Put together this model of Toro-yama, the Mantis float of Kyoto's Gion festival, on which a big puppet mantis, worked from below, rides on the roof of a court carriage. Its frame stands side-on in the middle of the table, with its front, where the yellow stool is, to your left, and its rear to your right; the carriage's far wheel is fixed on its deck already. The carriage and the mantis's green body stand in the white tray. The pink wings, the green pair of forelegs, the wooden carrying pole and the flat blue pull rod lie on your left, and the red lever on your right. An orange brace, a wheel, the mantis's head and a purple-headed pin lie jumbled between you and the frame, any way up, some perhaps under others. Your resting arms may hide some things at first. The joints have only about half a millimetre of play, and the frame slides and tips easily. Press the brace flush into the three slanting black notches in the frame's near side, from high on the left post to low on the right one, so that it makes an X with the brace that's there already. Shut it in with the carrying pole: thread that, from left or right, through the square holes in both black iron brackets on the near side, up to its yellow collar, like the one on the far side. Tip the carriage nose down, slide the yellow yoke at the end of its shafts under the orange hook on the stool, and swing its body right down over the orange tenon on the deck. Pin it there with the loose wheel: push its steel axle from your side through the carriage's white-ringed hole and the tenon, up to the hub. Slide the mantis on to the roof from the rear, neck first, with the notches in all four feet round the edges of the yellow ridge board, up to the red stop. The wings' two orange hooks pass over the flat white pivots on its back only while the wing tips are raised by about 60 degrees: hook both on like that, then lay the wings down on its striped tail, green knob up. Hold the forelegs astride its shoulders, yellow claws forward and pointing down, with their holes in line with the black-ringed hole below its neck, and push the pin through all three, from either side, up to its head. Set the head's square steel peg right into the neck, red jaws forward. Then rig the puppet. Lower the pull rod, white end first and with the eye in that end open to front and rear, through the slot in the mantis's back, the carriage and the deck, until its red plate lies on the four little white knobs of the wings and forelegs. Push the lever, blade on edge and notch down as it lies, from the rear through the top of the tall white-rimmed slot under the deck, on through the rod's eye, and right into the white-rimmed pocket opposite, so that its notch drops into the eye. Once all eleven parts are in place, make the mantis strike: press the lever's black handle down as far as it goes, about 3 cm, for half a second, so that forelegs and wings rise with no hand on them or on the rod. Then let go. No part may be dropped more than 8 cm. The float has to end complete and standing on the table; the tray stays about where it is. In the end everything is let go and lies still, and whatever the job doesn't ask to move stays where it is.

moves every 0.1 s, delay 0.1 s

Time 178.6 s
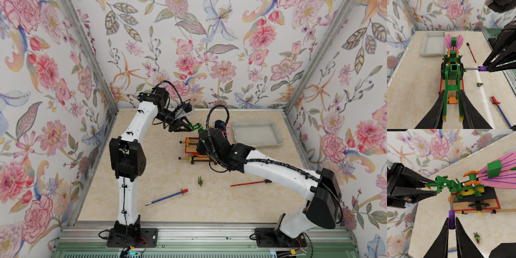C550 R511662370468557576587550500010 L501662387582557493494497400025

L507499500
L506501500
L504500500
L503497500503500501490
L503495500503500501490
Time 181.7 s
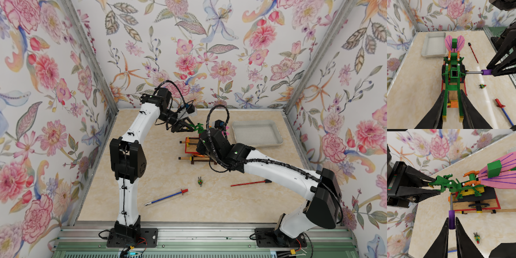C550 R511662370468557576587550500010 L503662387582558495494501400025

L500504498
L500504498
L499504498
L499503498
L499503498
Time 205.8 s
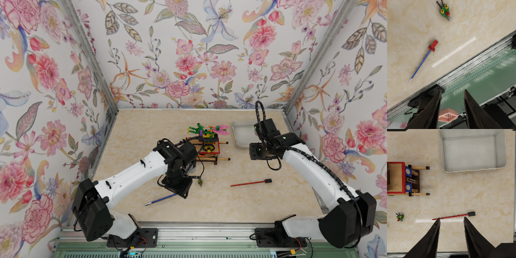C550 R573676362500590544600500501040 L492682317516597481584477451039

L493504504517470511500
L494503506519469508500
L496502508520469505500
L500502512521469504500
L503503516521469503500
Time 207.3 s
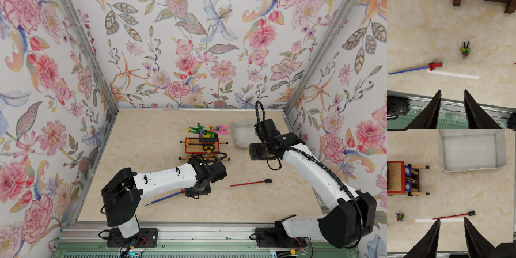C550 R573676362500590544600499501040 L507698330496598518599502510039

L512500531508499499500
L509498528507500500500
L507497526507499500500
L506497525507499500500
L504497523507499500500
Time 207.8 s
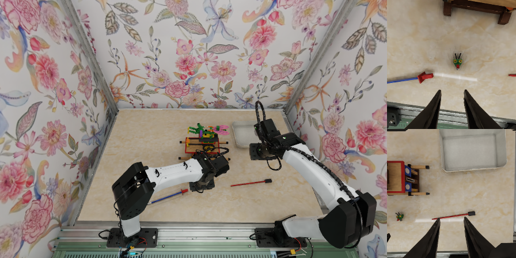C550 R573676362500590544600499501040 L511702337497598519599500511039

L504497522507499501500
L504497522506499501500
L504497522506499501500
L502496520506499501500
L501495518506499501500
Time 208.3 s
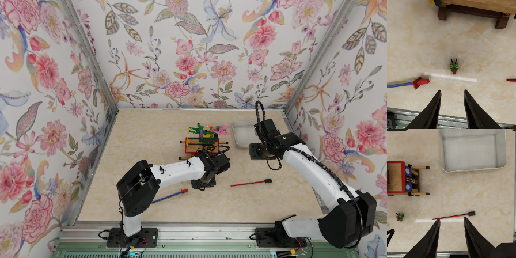C550 R573676362500590544600500501040 L513704340498598519599500511039

L500494515506499501500
L500493515506499501500
L499493515506498501500
L499493514506498501500
L498494512506499501500
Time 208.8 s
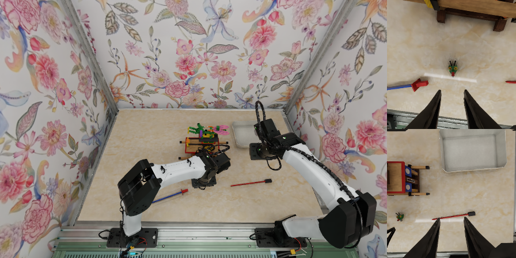C550 R573676362500590544600500501040 L514703342498598521599500511039

L498496508504499501500
L499498504
L500499502
hold
hold
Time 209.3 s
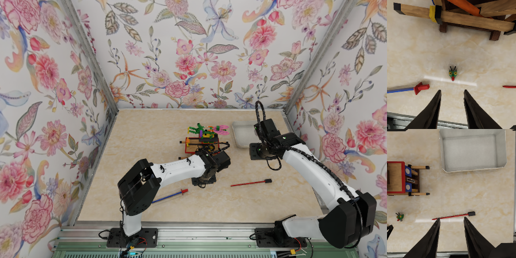C550 R573676362500590544600500501040 L513702344496597525599501512039

hold
L500512503
L500522506
L499527506500499499500
L497530504
L498526503
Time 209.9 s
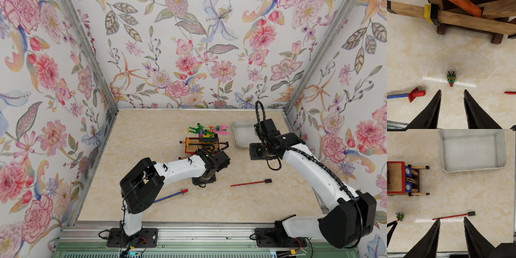C550 R573676362500590544600500501040 L514707346497597526599500513039

L499521503
L499519502
L497514499
L497513499
L496513498
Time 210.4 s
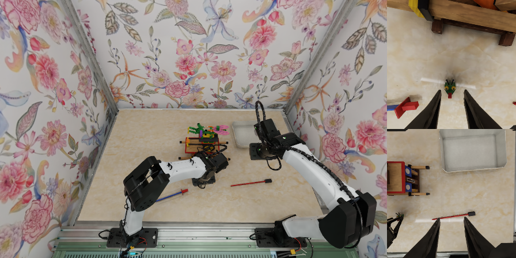C550 R573676362500590544600500501040 L514712348498596527599498513039

L495515498
L494517498
L495516498
L495513497
L496510496
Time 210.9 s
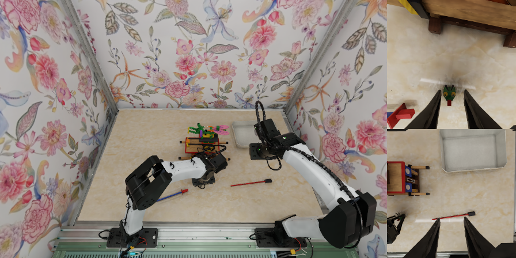C550 R573676362500590544600500501040 L514715350498596527599498513039

L495508495
L495507495
L494507495
L494507494
L495506495
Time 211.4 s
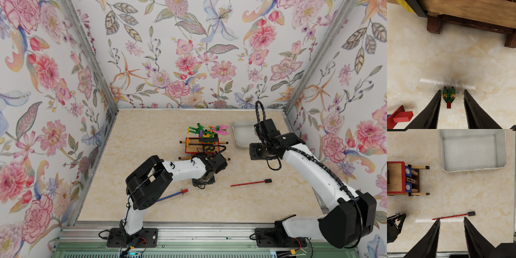C550 R573676362500590544600500501040 L514716349498596527599498513039

L498503497
L500502498
hold
hold
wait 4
L500500500500500500471
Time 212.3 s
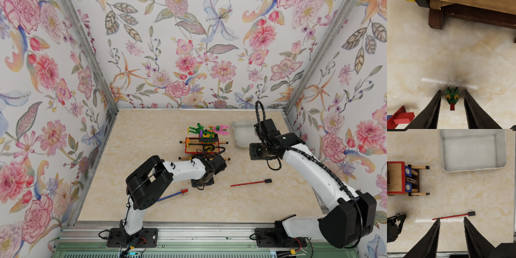C550 R573676362500590544600500501040 L513718348497597525599500513039

L500500500500500500471
L500500500500500500484
L500500500500500500491
L500499500500500500491
L500500500500500500491
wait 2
L500485500500501500490
L500471500500502500490
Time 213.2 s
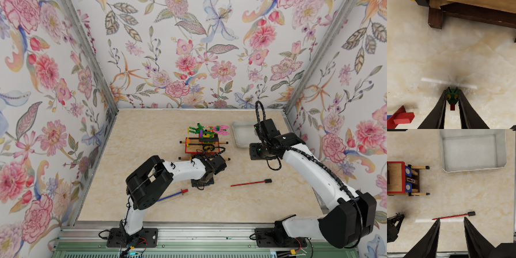C550 R573676362500590544600500501040 L513718348497597525599500513021

L501469500500510500490
L504468502501517499490
L503473502502523498490
L504479502502526497490
L503484501501528498490
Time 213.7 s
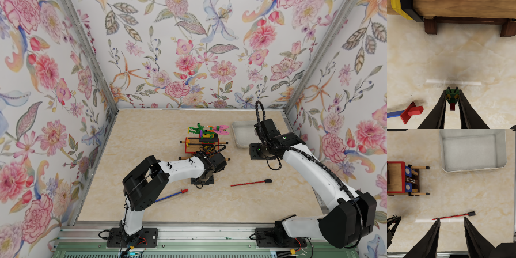C550 R573676362500590544600500501040 L513713348499597524600502497021

L503488501501529498490
L506488502502530496490
L508487502502530495490
L509486503503530494490
L511485504503530494490
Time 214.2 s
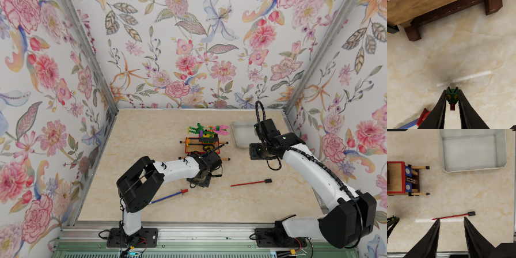C550 R573676362500590544600500501040 L511714346505598520593502464021

L510486503503530494490
L510486503503530495490
L510486503503530495490
L509486503503530494490
L509486503503530494490
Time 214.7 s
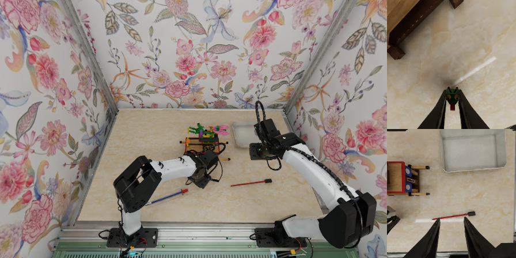C550 R573676362500590544600500501040 L512714345512598515576501435021

L509486502503530494490
L510485502503531494490
L510486501503531494490
L510486502503531494490
L510487502503530494490
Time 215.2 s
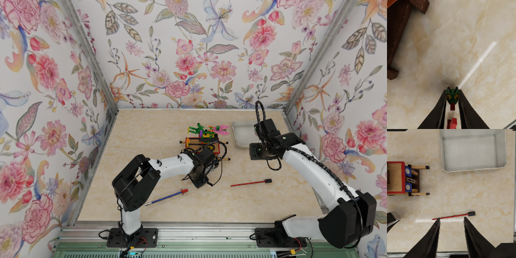C550 R573676362500590544600500501040 L511714345517598509549499413021

L510487501502530494490
L510488501502530495490
L510488501501531495490
L510489501501531495490
L509492500500531496490
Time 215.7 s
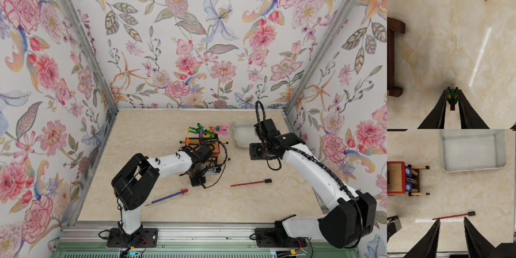C550 R573676362500590544600500501040 L511713345522598503516499401021

L507493499500530497490
L508493498499530497490
L507493498499530496490
L507493498499530496490
L506493497499530496490
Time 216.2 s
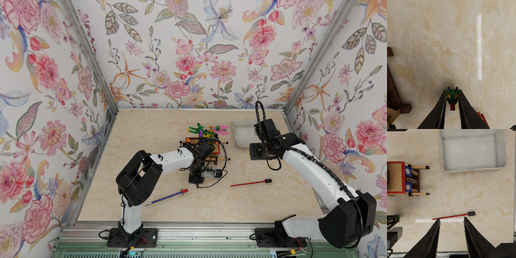C550 R573676362500590544600500501040 L511714345521598495481499402021

L506494497499529497490
L506495497498528497490
L506499497498521497490
L505501497498514497490
L504502496498508497490
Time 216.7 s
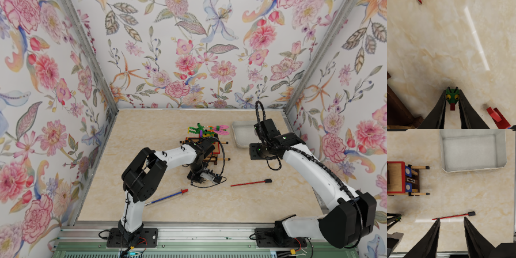C550 R573676362500590544600500501040 L511715345519598489452499412021

L505502497498504496490
L505503497498502496490
L504506497497501497490
L504506497497501497490
L504503498498501497490
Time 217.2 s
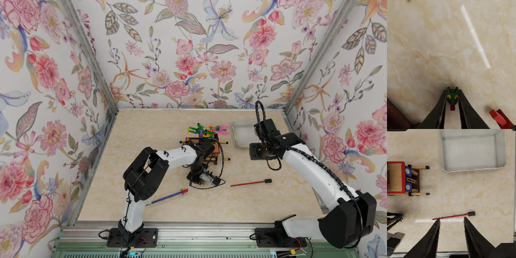C550 R573676362500590544600500501040 L511717345518598487448498415021

L504499497498500497490
L504499497498500497490
L504500497498500497490
L504499497498500497490
L504499497498500497490
L504499498
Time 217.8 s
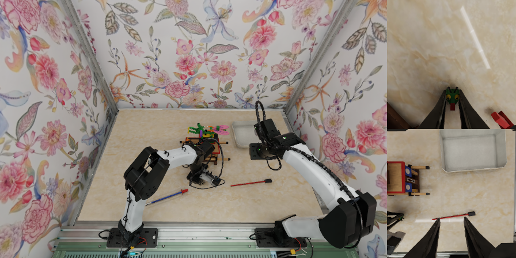C550 R573676362500590544600500501040 L511718345519597486448498415021

L503499498
L501499499
L500500499
hold
hold
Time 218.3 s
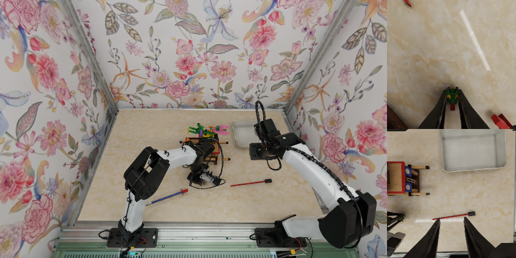C550 R573676362500590544600500501040 L512717344521597485448498415021

R491488502500502505500 L500500500500500500518
R481476504501503510500 L500500500500500500518
R481476504501503510500 L500500500500500500513
R477475504500503512500
R476478501497504514500
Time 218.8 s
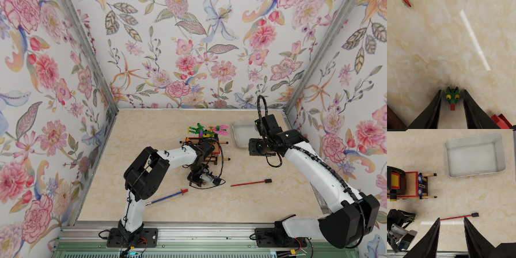C550 R570669364495587549600507498040 L512718344521597485448498415037

R474476502496505514500
R471472503497505516500
R470471502497506516500
R472475501496505516500
R469470502497506518500 L498489501
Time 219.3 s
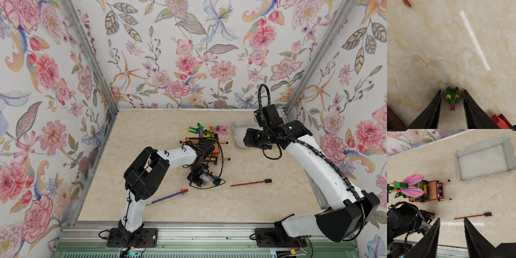C550 R560656366483584552597524493040 L512718344521597485448498415037

R466465504497507519500 L495479503
R467467504497506518500 L496470503502500503500
R471472503497505516500 L497461505504500504500
R483489500495504510500 L502463503509501510500
R489500499495502506500 L502469501513500516500
